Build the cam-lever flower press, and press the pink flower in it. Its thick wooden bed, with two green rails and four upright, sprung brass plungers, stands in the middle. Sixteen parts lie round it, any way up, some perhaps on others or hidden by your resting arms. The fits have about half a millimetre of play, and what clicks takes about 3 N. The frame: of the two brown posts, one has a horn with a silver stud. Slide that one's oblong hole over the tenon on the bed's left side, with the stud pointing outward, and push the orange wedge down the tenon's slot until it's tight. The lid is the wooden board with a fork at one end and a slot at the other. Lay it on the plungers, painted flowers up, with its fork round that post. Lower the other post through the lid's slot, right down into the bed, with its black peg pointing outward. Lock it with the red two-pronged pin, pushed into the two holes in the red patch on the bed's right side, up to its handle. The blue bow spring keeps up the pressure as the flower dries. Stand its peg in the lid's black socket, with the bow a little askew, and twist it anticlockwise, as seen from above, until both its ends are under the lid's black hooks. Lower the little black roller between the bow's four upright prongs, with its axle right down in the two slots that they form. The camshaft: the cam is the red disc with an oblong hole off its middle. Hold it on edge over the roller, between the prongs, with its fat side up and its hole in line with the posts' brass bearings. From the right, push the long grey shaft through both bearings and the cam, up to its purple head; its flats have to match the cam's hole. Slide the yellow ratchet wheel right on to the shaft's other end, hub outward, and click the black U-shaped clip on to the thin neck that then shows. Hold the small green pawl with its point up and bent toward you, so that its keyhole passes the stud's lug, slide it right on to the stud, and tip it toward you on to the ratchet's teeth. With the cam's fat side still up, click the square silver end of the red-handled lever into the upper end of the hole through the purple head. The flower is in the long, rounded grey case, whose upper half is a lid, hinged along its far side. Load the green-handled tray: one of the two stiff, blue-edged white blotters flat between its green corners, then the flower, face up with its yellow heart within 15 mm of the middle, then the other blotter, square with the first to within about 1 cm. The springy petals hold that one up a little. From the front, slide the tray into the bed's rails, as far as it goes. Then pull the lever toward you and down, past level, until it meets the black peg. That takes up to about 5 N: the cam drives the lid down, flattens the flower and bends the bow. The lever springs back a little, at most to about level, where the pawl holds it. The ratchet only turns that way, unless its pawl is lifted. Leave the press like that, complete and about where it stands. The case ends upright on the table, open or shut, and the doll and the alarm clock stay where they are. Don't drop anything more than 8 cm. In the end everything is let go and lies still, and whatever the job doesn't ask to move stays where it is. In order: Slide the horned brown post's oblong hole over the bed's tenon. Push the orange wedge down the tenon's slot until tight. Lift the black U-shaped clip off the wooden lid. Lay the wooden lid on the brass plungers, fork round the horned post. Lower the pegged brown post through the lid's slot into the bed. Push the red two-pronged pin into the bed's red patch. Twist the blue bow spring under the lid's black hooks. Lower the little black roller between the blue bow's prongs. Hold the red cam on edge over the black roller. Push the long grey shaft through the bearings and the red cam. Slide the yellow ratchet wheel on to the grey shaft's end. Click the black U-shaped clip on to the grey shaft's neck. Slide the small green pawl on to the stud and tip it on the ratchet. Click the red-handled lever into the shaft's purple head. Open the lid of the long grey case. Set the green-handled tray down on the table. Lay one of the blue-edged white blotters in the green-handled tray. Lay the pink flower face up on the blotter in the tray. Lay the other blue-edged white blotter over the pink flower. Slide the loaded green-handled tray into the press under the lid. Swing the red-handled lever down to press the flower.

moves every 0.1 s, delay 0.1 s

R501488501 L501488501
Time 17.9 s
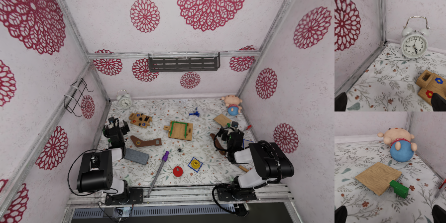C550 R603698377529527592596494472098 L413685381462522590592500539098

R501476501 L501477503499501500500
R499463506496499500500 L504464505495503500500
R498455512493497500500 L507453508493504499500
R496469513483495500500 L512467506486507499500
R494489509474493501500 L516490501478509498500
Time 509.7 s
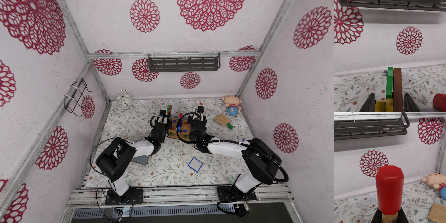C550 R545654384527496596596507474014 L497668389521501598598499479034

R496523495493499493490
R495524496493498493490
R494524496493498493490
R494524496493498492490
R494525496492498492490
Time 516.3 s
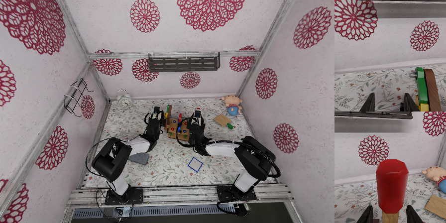C550 R544669384524504597597496477038 L483668395511507599599503488034

R502485500504501504500 L476494509495499506500
R502485500505501504500 L471497508493499506500
R502485500505501504500 L461494510493497506500
R502486500504501504500 L469491509496497505500
R502487500503501503500 L471491505495498504500
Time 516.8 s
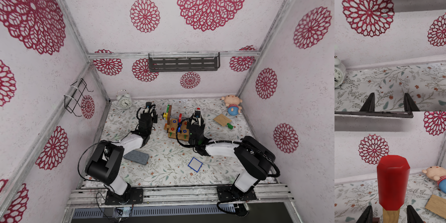C550 R544668384523503597597498477038 L469667399504515599600507494034

R502489500503501502500 L469493503493499505500
R502490500503501502500 L461492503492498505500
R501492500 L467490503495498504500
R500494495 L470492499495498503500
R498496489 L469495496493499503500
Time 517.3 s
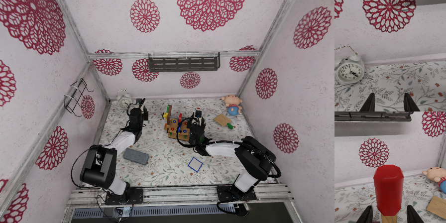C550 R544666384524501597597501476038 L455666401499523597599511499034

R496498485 L462493495492498503500
R496502487 L467490497495498502500
R498507486498500498500 L470490493494498502500
R499510485497500497500 L470493490493499501500
R498511482497500497500 L462492487492497501500
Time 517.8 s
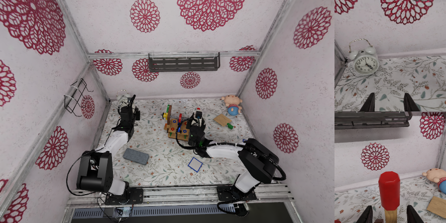C550 R542662379524499597597504476038 L441666398493532594599512503034

R498511485497500497500 L469491490494498501500
R500512491497500497500 L472491487494498501500
R502513495496501496500 L472493484493499500500
R502512497496500497500 L465493480492497500500
R501512497497500497500 L472491484494498500500
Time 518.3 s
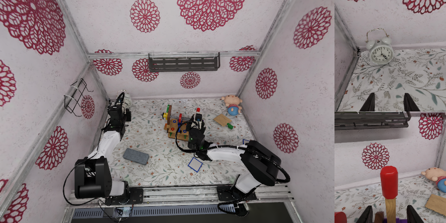C550 R542662376525499597597503475038 L426665393486541590599512510034

R495513497496497496540 L476491481494499499500
R490515497495494496540 L476493477493499498500
R485516497494492495531 L468492472492497498500
R487514498495493496511 L476491478494498498500
R482515497494490496506 L481491476494499498500
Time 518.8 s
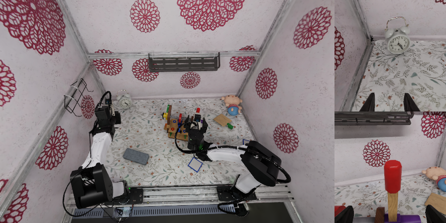C550 R540664375521501598598500479087 L413663385481548585598511516034

R478516496493488496500 L482494472494499497500
R473518495492485495500 L476493465493497496500
R477515496493487496500 L481491472495498497500
R476515496493487496500 L486490471495498496500
R473515495492486496500 L489493467494499494500
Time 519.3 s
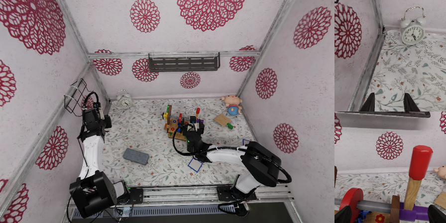C550 R533668374508507599600494492088 L404662374478555581597507521034

R468516493491484496500 L485494460493497493500
R474512495493487497500 L490493469495498495500
R468514493491485497500 L496493471496499495500
R462517492490483496500 L498495470495500494500
R465515492491485497500 L498495474496500495500
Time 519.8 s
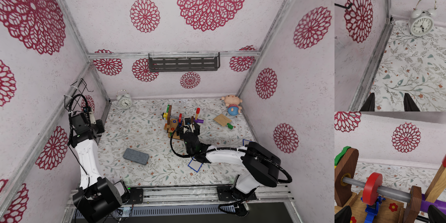C550 R523673371493516598599490509088 L398661362477562575596502528034

R462520491490483495500 L500494483498501497500
R460527489488482493500 L506495493499503498500
R464526491489484493500 L506496497500503499500
R461528489488483493500 L504495498
R459529487488482492500 L503493499
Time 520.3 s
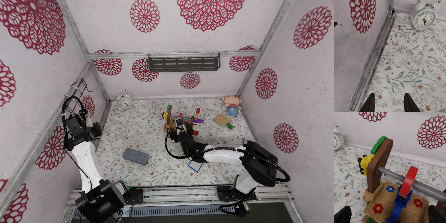C550 R511676367476526594595487528088 L397661358478564573596499529034

R462527488489484493500 L503493499
R460528486489483492500 L502493499
R459529485488482492500 L501494499
R462527486489484492500 L500497500
R460529484490483492500
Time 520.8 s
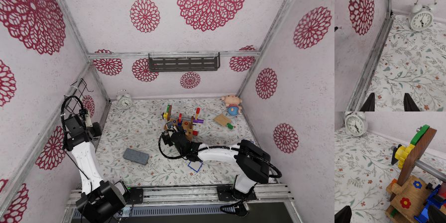C550 R497682363460537584587486547088 L398659358479563575596500527034

R459530483490482491500
R461530483491482491500
R460530481491482491500
R460531479491481491500
R462529480491482491500
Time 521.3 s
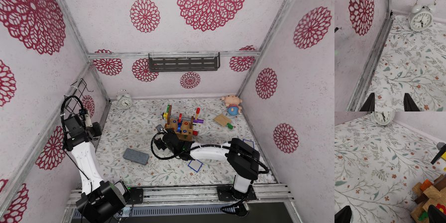C550 R483688358448547571576486564088 L398659358479563575596500527034

R462531478491481491500
R463532476490481491500
R466532476491482492500
R466534472490481492500
R467535470490480492500
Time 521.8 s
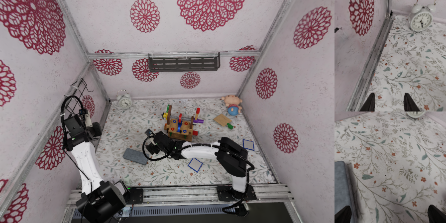C550 R470694351438556555560488579088 L398659358479563575596500527034

R469533472491482492500
R472532472491482492500
R477531473491484493500
R480529475492485493500
R484528478493487494500
